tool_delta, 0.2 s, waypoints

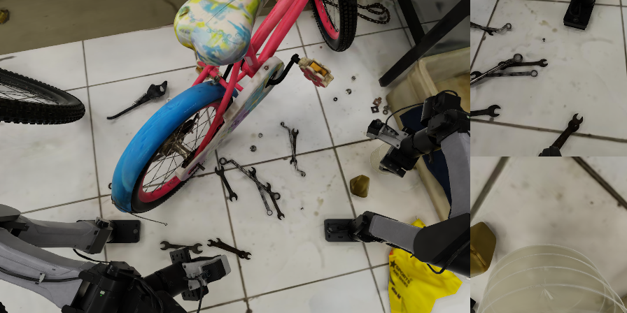R 463 748 165, 0 100 -4, 62 2 78, 87. L -37 631 -99, 73 63 27, 34 1 -94, 0. Camera 874, 1 98 21, 100 -1 0

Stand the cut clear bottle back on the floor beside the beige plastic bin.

R501531529497502492494 L500500500500500500500
